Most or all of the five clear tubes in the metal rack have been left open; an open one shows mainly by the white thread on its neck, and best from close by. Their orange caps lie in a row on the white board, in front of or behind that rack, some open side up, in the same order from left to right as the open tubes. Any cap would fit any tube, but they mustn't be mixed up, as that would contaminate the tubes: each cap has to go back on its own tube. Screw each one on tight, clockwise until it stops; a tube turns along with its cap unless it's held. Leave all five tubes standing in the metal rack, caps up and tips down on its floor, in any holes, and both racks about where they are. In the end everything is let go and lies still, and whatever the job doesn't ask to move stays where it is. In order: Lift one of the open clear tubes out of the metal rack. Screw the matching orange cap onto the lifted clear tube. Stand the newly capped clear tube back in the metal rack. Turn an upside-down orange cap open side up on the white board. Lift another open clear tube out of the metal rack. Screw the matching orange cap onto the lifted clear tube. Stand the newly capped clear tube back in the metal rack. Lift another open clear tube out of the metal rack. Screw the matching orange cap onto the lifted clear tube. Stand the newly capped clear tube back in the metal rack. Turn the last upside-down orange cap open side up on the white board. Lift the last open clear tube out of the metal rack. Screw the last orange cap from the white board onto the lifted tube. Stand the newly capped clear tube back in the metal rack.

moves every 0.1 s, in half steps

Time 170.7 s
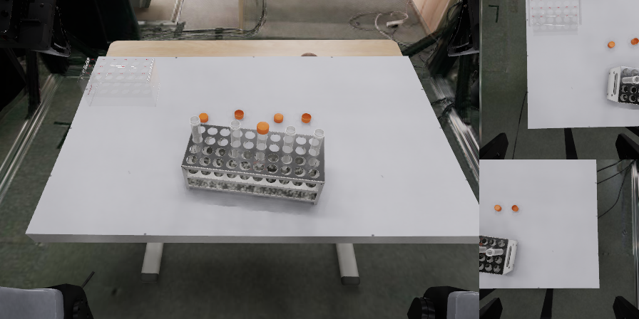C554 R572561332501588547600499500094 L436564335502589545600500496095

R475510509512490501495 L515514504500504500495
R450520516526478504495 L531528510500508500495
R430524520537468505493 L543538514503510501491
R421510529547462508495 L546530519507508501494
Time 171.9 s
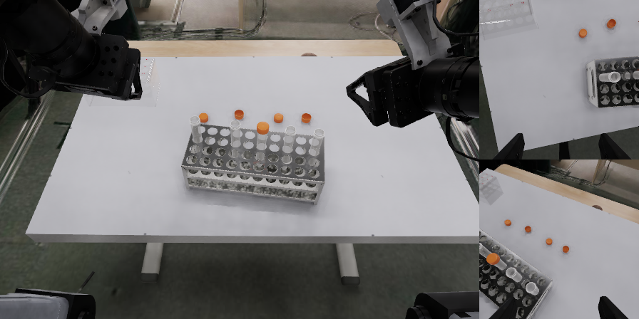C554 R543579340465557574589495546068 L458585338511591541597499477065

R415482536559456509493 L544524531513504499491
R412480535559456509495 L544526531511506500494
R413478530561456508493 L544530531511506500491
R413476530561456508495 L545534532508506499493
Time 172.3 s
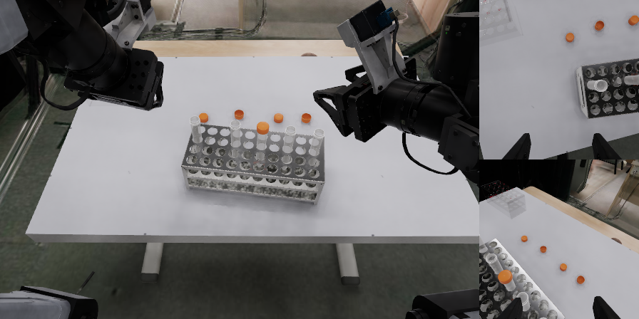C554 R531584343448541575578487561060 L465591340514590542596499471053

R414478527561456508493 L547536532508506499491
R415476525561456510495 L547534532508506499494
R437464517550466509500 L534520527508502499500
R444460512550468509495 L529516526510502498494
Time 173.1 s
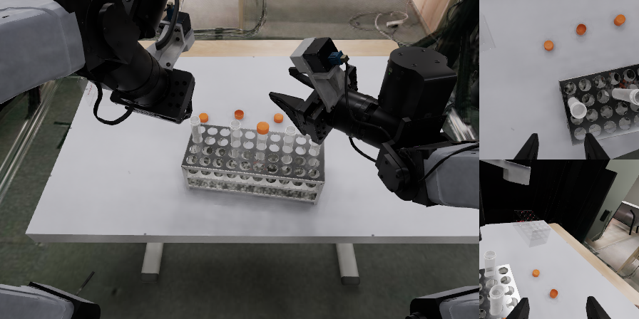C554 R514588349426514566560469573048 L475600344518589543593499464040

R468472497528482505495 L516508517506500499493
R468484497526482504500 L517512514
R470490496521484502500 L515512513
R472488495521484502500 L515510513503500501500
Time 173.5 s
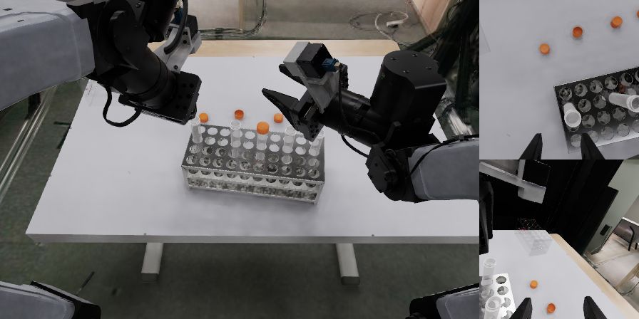C554 R511587350423508563557463574045 L477601345519588543593499463035

R473488494519486503500 L515510513
R473490494519486503500 L514510511504500500500
R478490495517488503500 L511508510
R482486495512490503500 L507504510
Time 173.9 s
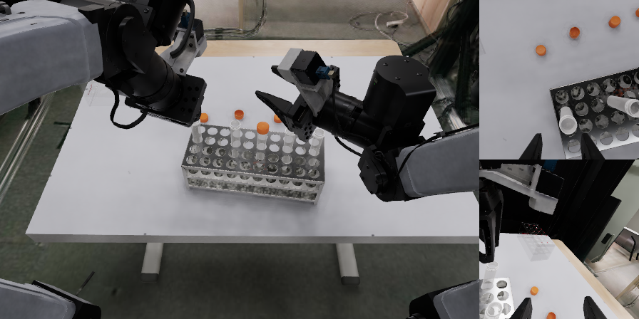C554 R509588350420504559553459574045 L479603346519588543592499461035

R487484495510492502500 L505500511
R489484494507494501500 L504500509
R491488495505494502500 L503500507
R491490495505496502500 L503500507
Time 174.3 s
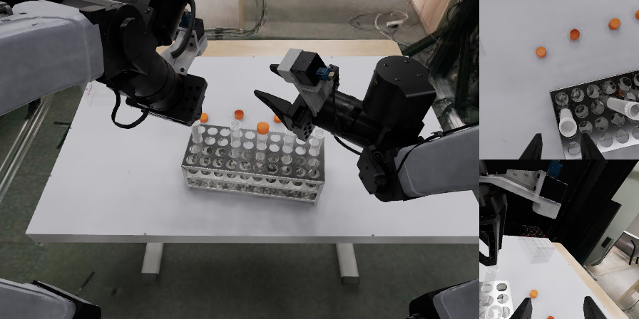C554 R508587350419502558552458574045 L479603346519588544592499462035

R492490497504496500500 L502500505
R495496498 L502500504
hold
hold
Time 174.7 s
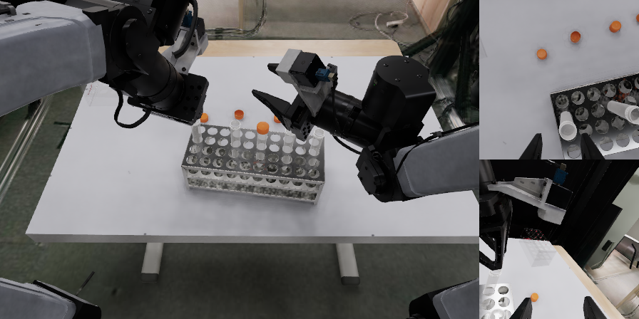C554 R507586349418501557551457574045 L479603347518587545593500462035

hold
hold
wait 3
L509512505
L517522508502502499500
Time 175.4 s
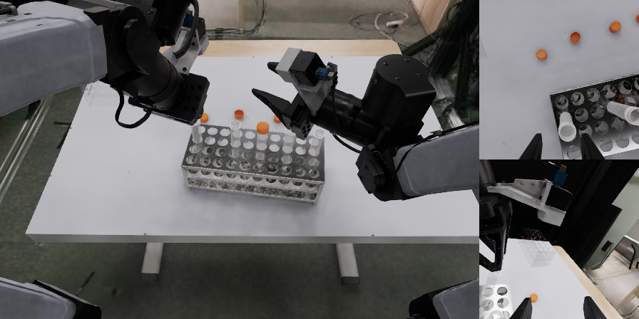C554 R507586349418501557551456574045 L480603347519587545593500462035

L517536508
L510542507
L503540507
L503540507
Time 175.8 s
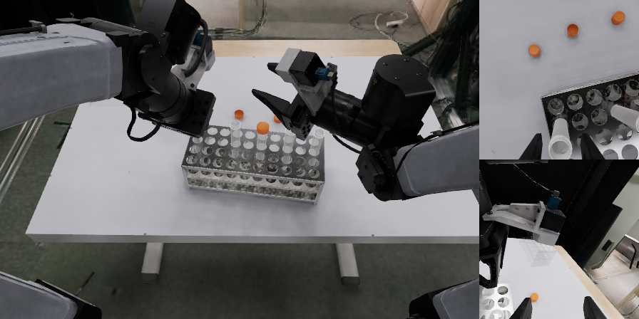C554 R507586349418501557551457574045 L481610347519588544592500461035

L502536505
L502532504502498499500
L501516506
L501504508
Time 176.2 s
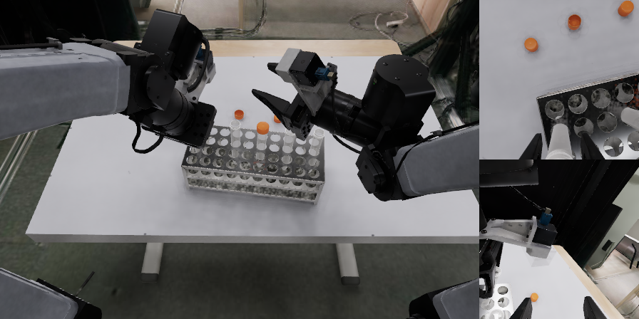C554 R507586349418501557551457574045 L481616346518588544592500462035

L502498505
hold
L501500502500500500493
L500502500500500500493
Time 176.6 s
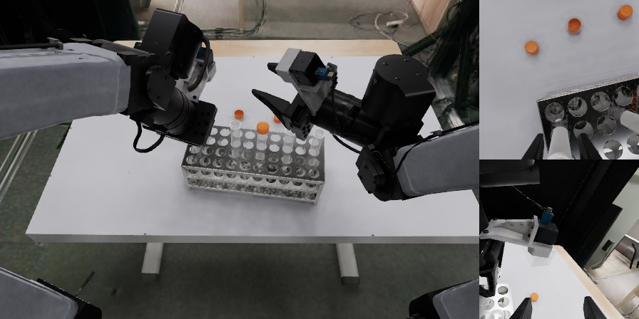C554 R507586349418501557551457574045 L482616347519588545593500462030

L500502500500500500486
L500500500500500500486
L500500500500500500486
L497502499500500500490
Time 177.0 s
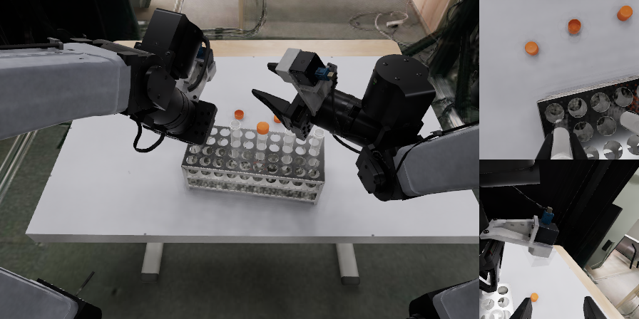C554 R507586349418501557551457574045 L482616347519587545593500462015

L499502498500500500491
L499502498500500500495
L499502498500500500495
L498486495498500501495
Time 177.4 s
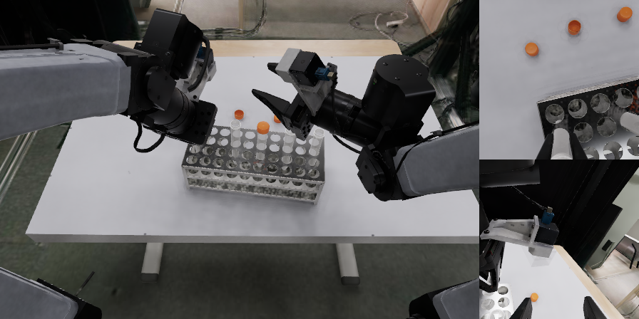C554 R507586349418501557551457574045 L482616347519587545593500462015

L496472491496500502490
L496454491
L497438493
L498426496
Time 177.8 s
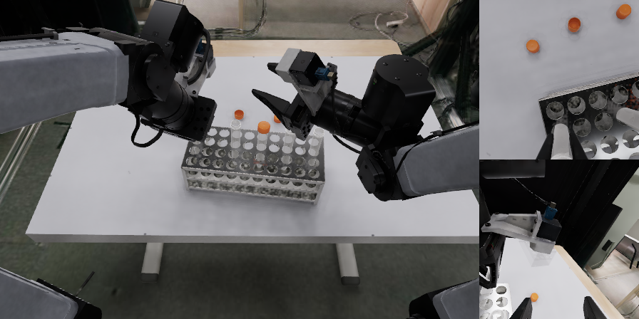C554 R507586349418501557551457574045 L481614347518589543593500462015

L498424496
L498418495
L498414495
L503402501503502497490
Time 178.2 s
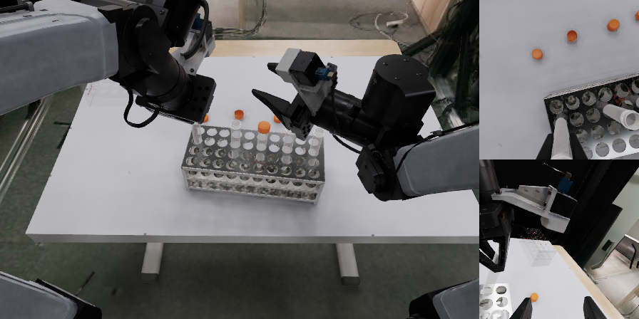C554 R507586349418501557551457574045 L482603348518588544593500462015

L506394504506502495490
L514402507513504485490
L520416506518508477490
L529432507521510469490
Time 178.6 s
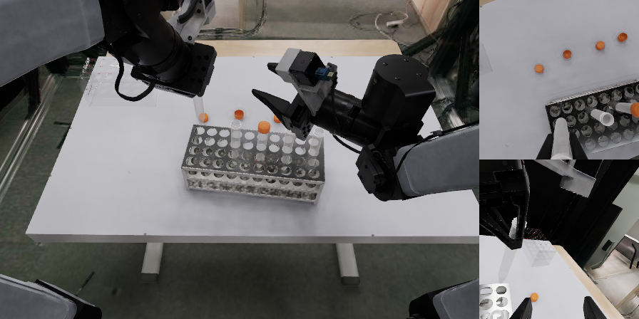C554 R507586349418501557551457574045 L484591350523584548592497461015

L541430513529512461490
L549436516532512459490
L552442514530512460490
L543446514526510469490
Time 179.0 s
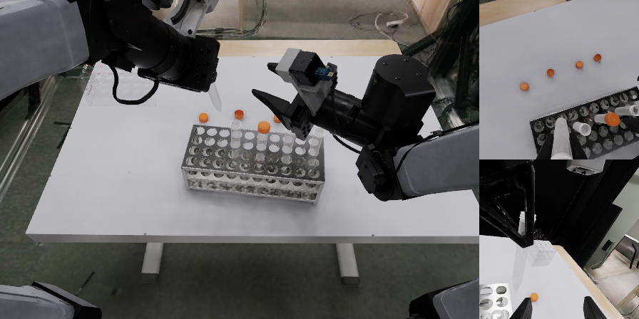C554 R507586349418501557551457574045 L489587351537575555589488457015

L543448509523510472490
L542448505522508475490
L544452500521508478490
L539454498517508479490
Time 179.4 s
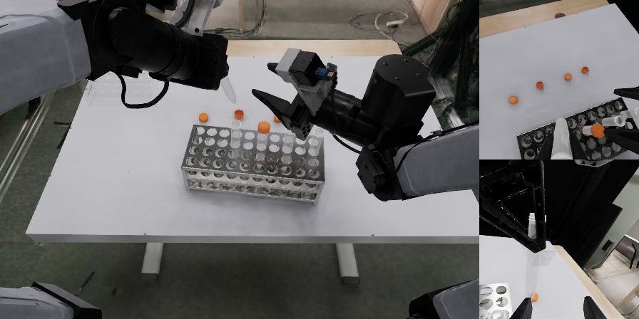C554 R507586349418501557551457574045 L494585351544568559587484454015

L533454501518508481490
L529456500516506482490
L528458499515506485490
L530458498515506485490
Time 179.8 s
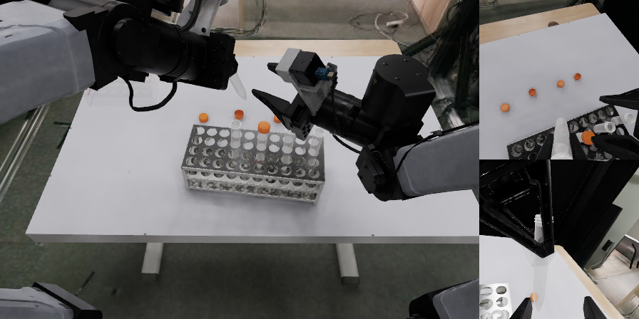C554 R507586349418501557551457574045 L497583351547564561586482452015

L525458498513506485490
L517462499512506488490
L513462499510504489490
L510466498511504491490
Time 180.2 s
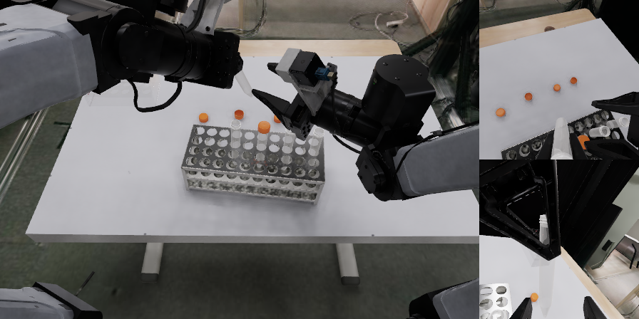C554 R507586349418501557551457574045 L499582351549562561585481451015

L509466496509504491490
L509468496509506491490
L510466498509506491490
L508470499508504492490
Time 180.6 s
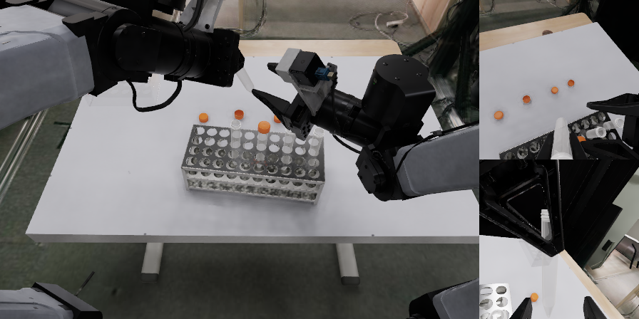C554 R507586349418501557551457574045 L500580351551559562584480450015

L504480500505502496490
L503490501
L503494501
L501494502
L501494502
L501494502
L501494502
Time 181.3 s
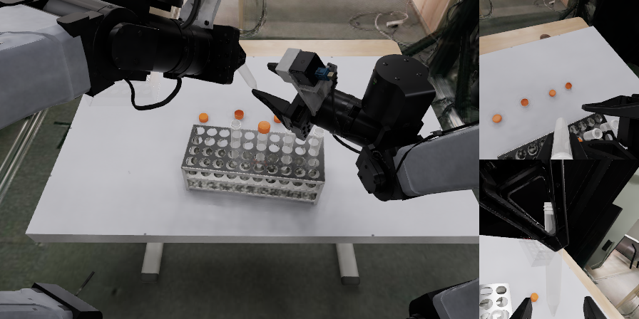C554 R507586349418501557551457574045 L500579351552558563584479449015

L501496502
hold
hold
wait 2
R484498509
